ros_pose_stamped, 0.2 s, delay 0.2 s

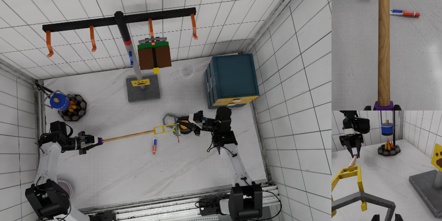R 410 -161 215, 30 94 -15, 95 -32 -5, 16. L 381 230 94, -1 -82 -57, -100 0 2, 20. Camera 283 -74 1164, 19 -3 -98, -14 -99 0
right_pose: {position: {x: 0.4102, y: -0.1614, z: 0.2151}, orientation: {x: -0.626, y: -0.431, z: -0.516, w: 0.396}}
right_gripper: {position: 0.0164}
left_pose: {position: {x: 0.3810, y: 0.2302, z: 0.0937}, orientation: {x: 0.630, y: -0.624, z: 0.321, w: 0.334}}
left_gripper: {position: 0.0198}

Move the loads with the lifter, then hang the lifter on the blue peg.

right_pose: {position: {x: 0.3761, y: -0.2343, z: 0.2476}, orientation: {x: -0.649, y: -0.374, z: -0.574, w: 0.331}}
right_gripper: {position: 0.0171}
left_pose: {position: {x: 0.3810, y: 0.2289, z: 0.0955}, orientation: {x: 0.627, y: -0.624, z: 0.324, w: 0.335}}
left_gripper: {position: 0.0091}
